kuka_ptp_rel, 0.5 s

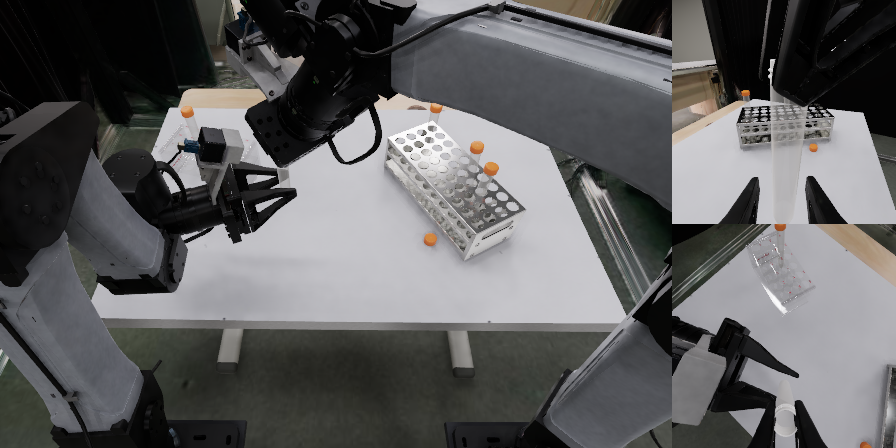R joints 46 98 92 -50 2 2, 313 83 228, 41 39 -82, 68 -73 0, 15. L joints 3 106 23 83 72 0, 317 87 147, 36 -93 0, -93 -36 0, 35. Camera -56 16 567, 59 0 -81, 0 -100 1

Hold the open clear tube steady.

R: GRIP(0.0)
L: PTP_REL {A1 -0.12, A2 0.34, A3 -0.19, A4 1.02, A5 -0.47, A6 -0.31}
L: GRIP(25.7)
